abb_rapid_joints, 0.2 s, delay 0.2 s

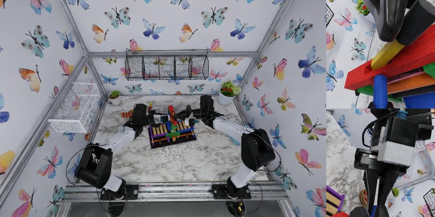R joints 21 100 68 11 -72 -78, 332 -2 254, -7 99 -10, 53 12 84, 0. L joints -23 87 54 9 34 60, 370 55 212, 50 -80 -34, -71 -15 -68, 12. Camera -117 68 881, 63 0 -78, -1 -100 0
T_ROB_R: MoveAbsJ [21.2,99.9,67.8,10.9,-71.7,-77.6], vmax, fine, tool0;
T_ROB_R: g_MoveTo 0.0;
T_ROB_L: MoveAbsJ [-22.6,86.8,54.1,9.2,33.7,59.8], vmax, fine, tool0;
T_ROB_L: g_MoveTo 12.0;

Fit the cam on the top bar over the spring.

T_ROB_R: MoveAbsJ [21.2,99.0,65.8,17.4,-70.2,-79.5], vmax, fine, tool0;
T_ROB_L: g_MoveTo 0.0;
